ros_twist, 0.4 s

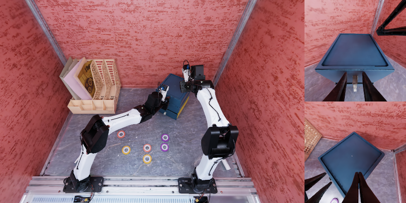R 493 -253 289, 73 17 -66, 24 -97 1, 0. L 454 -150 223, 80 -51 -32, -53 -85 2, 32. Camera -124 -67 881, 64 1 -77, 1 -100 0

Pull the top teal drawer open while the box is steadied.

right_twist: {linear: {x: 0.000, y: 0.000, z: 0.000}, angular: {x: 0.00, y: 0.00, z: 0.00}}
right_gripper: {position: 0.000}
left_twist: {linear: {x: -0.002, y: 0.002, z: -0.023}, angular: {x: 0.06, y: 0.03, z: -0.01}}
left_gripper: {position: 0.032}
